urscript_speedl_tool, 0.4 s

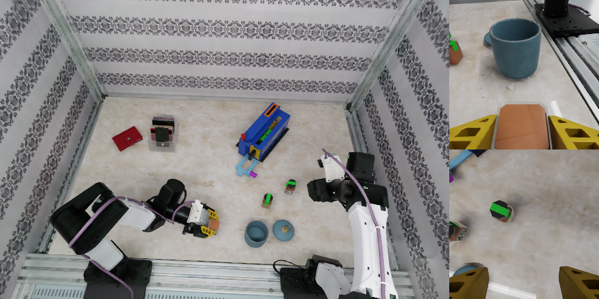R 304 772 353, -11 86 50, 98 -1 22, 50. L -28 889 267, 91 36 -22, -23 0 -97, 34. Camera 954, 1 85 53, 100 -1 0

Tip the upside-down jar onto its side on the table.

speedl(in_tool([0.000, 0.000, 0.000, 0.00, 0.00, 0.00]), a=5) # right
rq_move(118) # right
speedl(in_tool([0.013, -0.033, -0.043, 0.16, -1.01, -0.19]), a=5) # left
rq_move(255) # left
